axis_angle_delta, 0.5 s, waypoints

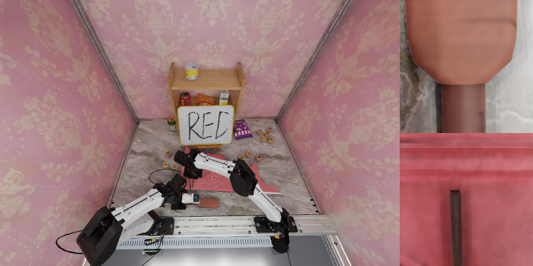R 251 109 26, 2 1 -100, -9 -100 -2, 12. L 110 150 23, 0 -38 -92, -100 6 -3, 47. Camera -92 69 894, 62 0 -79, -1 -100 -1

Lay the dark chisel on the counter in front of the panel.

right position: 0.1 0.5 0.0; rotation: 0.99 0.14 -0.01 1.1; gripper: 0.0
left position: -1.6 2.9 3.7; rotation: 0.44 0.69 -0.58 5.7; gripper: 4.8
